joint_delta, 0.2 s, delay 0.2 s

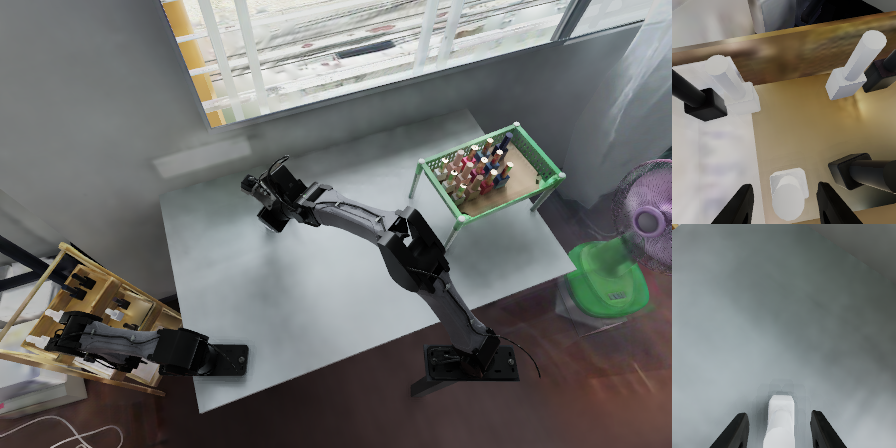R joints 52 135 112 -26 -5 -8, 359 187 78, 31 56 -76, 88 -47 1, 43. L joints 81 191 88 55 13 15, 106 731 -363, 33 59 -74, 87 -50 -1, 43. Camera -146 -3 962, 47 1 -88, 1 -100 -1

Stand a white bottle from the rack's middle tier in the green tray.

R500500500500500500497 L500500502500500500497
